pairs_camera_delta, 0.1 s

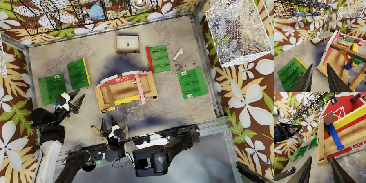R -167 151 755, -26 -96 9, 83 -17 53, 44. L -282 10 671, 61 -74 29, 79 62 -7, 35. Camera 867, 0 -8 -100

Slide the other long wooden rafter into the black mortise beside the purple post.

R: position x=+12 y=-1 z=+2 rotation rx=-1.0 ry=+1.3 rz=+0.5 | L: position x=+4 y=+21 z=+3 rotation rx=+0.1 ry=-7.3 rz=+8.6 grip=-1
